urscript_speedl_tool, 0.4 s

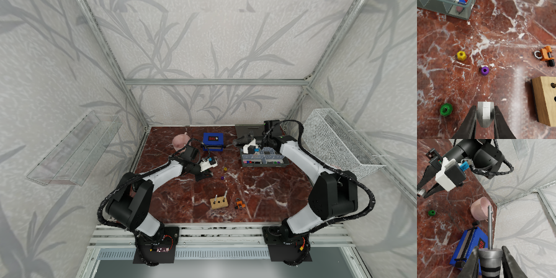R 137 543 417, -96 26 12, -16 -82 54, 24. L 3 711 323, 72 69 5, 19 -13 -97, 18. Camera 798, -1 77 63, 100 1 0

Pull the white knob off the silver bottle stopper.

speedl(in_tool([0.000, 0.000, 0.000, 0.00, 0.00, 0.00]), a=5) # right
rq_move(255) # right
speedl(in_tool([-0.113, 0.008, 0.079, -0.08, 0.03, 0.14]), a=5) # left
rq_move(255) # left
